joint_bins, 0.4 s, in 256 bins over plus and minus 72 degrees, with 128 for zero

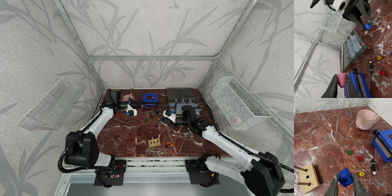R joints 29 68 43 -12 -34 -27, 254 -59 185, 32 81 -50, 94 -33 7, 21. L joints -7 87 63 -17 71 103, 332 101 253, 12 -97 -21, -48 13 -87, 13. Camera -45 55 798, 63 1 -77, 0 -100 -1

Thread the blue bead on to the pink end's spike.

155 142 114 198 172 163 0 128 128 128 128 128 128 0
